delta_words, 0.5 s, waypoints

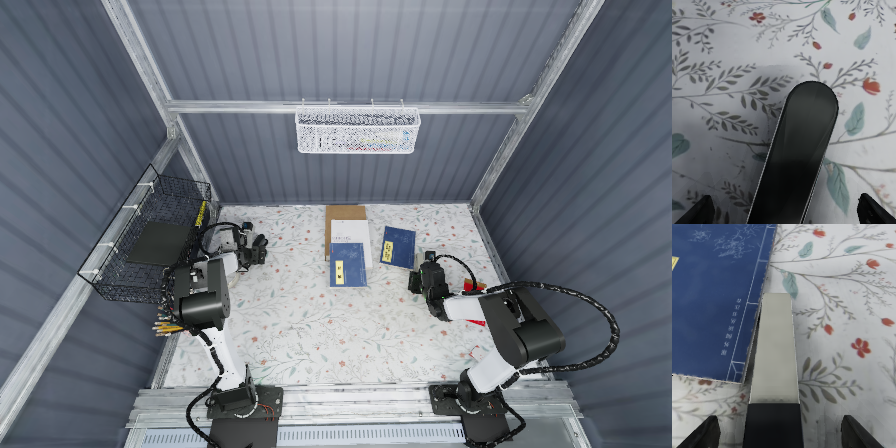R 307 883 475, 10 64 76, 99 -3 -12, 69. L -318 880 580, 8 75 65, 99 -2 -11, 85. Camera 913, 0 78 63, 100 0 0

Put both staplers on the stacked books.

R left 3 down 4 away 9 tipaway 3 tipleft 1 close 4 L left 4 down 7 away 8 tipaway 3 close 4
